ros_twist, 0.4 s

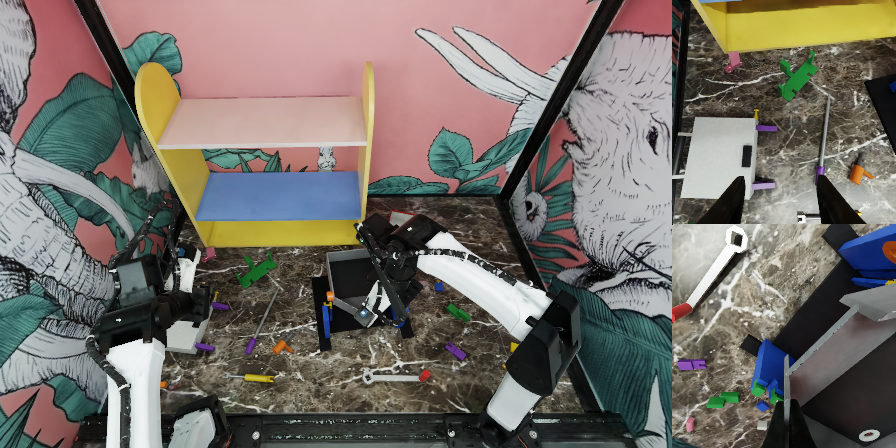R 242 -83 183, 4 4 -100, 69 72 6, 3. L 237 335 220, 64 -6 -77, -10 -99 0, 49. Camera -112 36 878, 64 0 -77, -1 -100 0

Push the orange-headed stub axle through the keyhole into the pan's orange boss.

right_twist: {linear: {x: -0.001, y: -0.001, z: -0.009}, angular: {x: 0.00, y: 0.00, z: 0.00}}
right_gripper: {position: 0.000}
left_twist: {linear: {x: 0.000, y: 0.000, z: 0.000}, angular: {x: 0.00, y: 0.00, z: 0.00}}
left_gripper: {position: 0.049}
